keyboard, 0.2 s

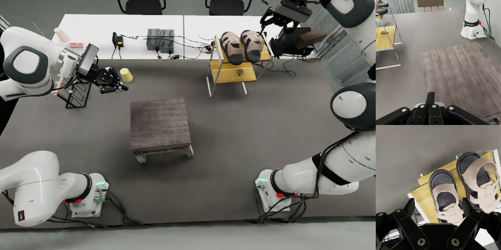R 399 469 668, -12 99 1, -93 -12 34, 88. L -267 534 405, 78 63 -7, -9 0 -100, 1. Camera 932, 2 92 40, 100 -2 0

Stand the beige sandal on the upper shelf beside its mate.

R> x1 L> x1
